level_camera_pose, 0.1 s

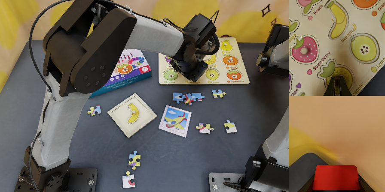R 487 548 508, 72 48 50, 57 0 -82, 59. L 148 543 440, 35 88 33, 68 1 -74, 9. Camera 564, -2 84 54, 100 3 0
R622637377572548550557500418059 L537636360535588533568501426009

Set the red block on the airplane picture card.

R622637377572548550557500418053 L537635360535587534568501426005
